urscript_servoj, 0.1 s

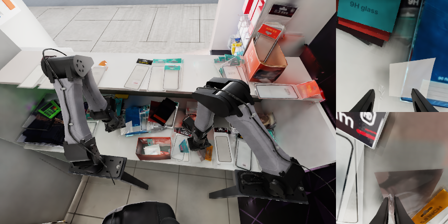R joints 48 150 56 3 1 32, 189 -93 -327, -1 -2 -100, 27 -96 1, 9. L joints 12 139 35 28 -3 -15, 259 378 -285, 20 10 -97, 44 -90 0, 55. Camera -83 -8 474, 52 11 -84, 12 -99 -6
servoj([0.8419, 2.6099, 0.9860, 0.0470, 0.0149, 0.5520]) # right
rq_move(230) # right
servoj([0.2065, 2.4251, 0.6051, 0.4825, -0.0516, -0.2539]) # left
rq_move(103) # left

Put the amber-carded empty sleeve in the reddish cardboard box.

servoj([0.8451, 2.6220, 0.9835, 0.0663, 0.0082, 0.5530]) # right
rq_move(255) # right
rq_move(100) # left
